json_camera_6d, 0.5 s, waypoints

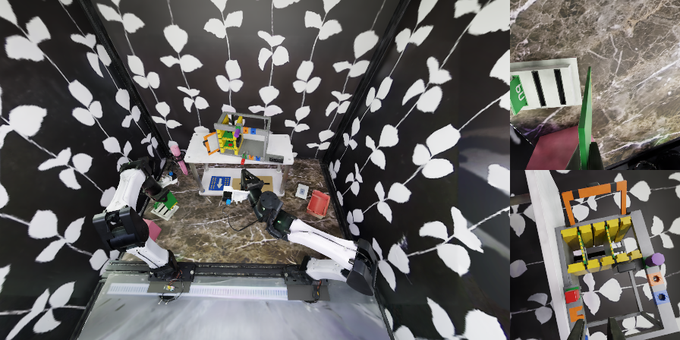R -43 14 659, -42 -77 48, 24 -60 -76, 19. L -445 146 830, 6 62 78, 88 33 -33, 3. Camera 908, 2 -64 -77
{"right": {"position": [-0.043, 0.014, 0.659], "rotation": [-0.875, 0.206, -0.438, 0.239, -0.602, -0.762], "gripper": 0.019}, "left": {"position": [-0.445, 0.146, 0.830], "rotation": [0.468, -0.709, 0.527, 0.882, 0.335, -0.332], "gripper": 0.003}}

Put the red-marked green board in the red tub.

{"right": {"position": [-0.084, -0.023, 0.694], "rotation": [-0.964, 0.131, -0.231, 0.101, -0.625, -0.774], "gripper": 0.019}, "left": {"position": [-0.485, 0.145, 0.855], "rotation": [0.429, -0.690, 0.584, 0.903, 0.339, -0.262], "gripper": 0.000}}
